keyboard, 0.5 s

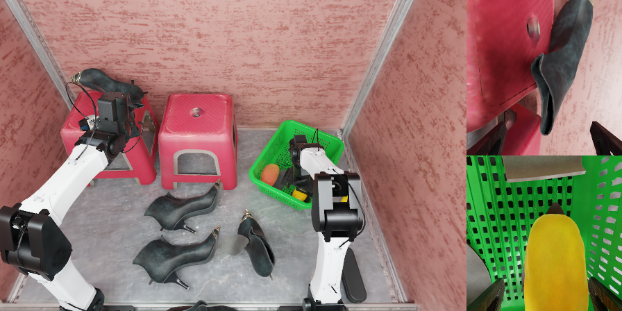R 253 853 527, 17 98 8, 84 -10 -53, 84. L -330 573 642, -23 36 91, -9 -93 34, 89. Camera 891, 1 78 63, 100 -1 0

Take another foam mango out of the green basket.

R> x1 L> f1 s1 x1
